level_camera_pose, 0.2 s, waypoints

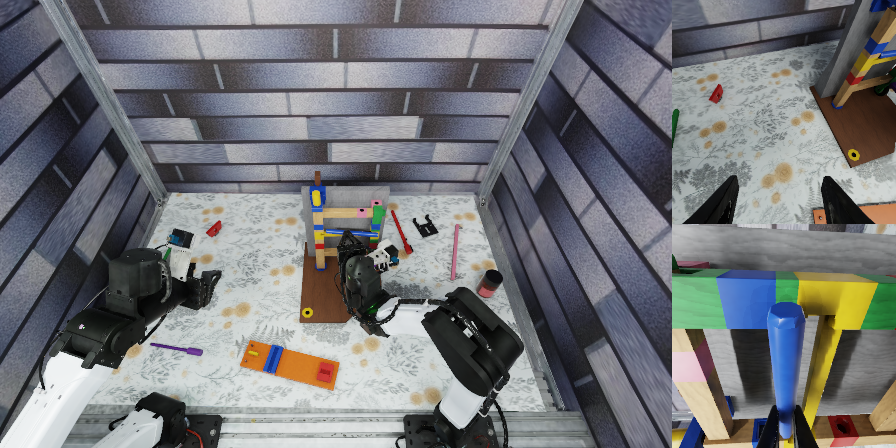R 29 684 530, -13 6 99, 5 100 -5, 11. L -279 613 380, 24 57 79, 95 0 -30, 60. Camera 875, 0 77 64, 100 0 0
R507671382487506599505600495011 L430653345524557579595500470060

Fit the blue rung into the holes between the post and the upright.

R508666383488500599501600500000 L430653345525557578595500469061
